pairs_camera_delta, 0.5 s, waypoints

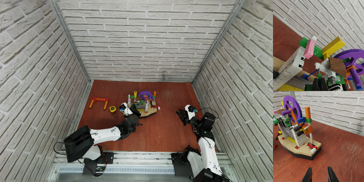R 305 149 787, -63 -46 63, 77 -49 41, 25. L -21 109 810, 7 -70 71, 75 -44 -50, 4. Camera 915, 2 -62 -79

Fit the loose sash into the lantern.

R: position x=+0 y=+0 z=+0 rotation rx=-0.3 ry=+0.3 rz=+0.3 grip=+1 | L: position x=-1 y=-4 z=+4 rotation rx=-0.3 ry=-0.2 rz=+0.0 grip=-4
